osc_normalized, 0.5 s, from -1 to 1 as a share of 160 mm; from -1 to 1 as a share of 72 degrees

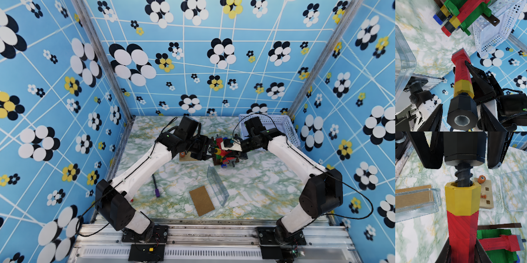R 307 -63 210, 4 75 -66, 97 13 20, 26. L 282 6 273, 20 -75 -63, 79 -26 55, 42. Camera -124 65 896, 64 1 -77, 1 -100 0

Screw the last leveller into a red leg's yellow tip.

[0.000, 0.002, 0.002, 0.002, 0.001, 0.001, 1.00, -0.004, -0.001, 0.001, 0.001, -0.003, -0.001, 1.00]
